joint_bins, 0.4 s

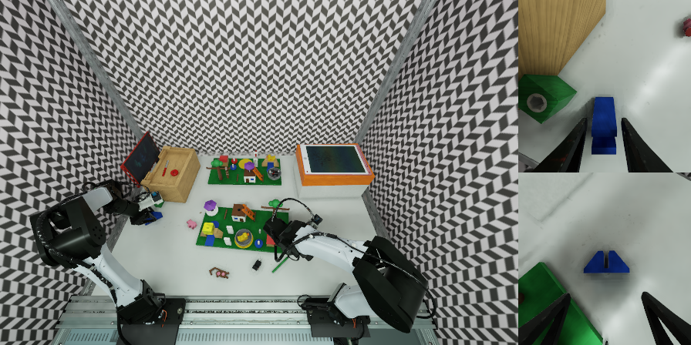R joints 44 86 44 -48 37 93, 229 -225 56, 41 -44 -79, -75 -66 -2, 92. L joints 30 114 75 -49 21 86, 344 427 29, 20 -32 -92, -84 -55 1, 44. Camera -47 -54 795, 64 1 -77, 0 -100 -1

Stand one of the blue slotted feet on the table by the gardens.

128 128 128 128 128 128 255 128 128 128 128 128 128 122
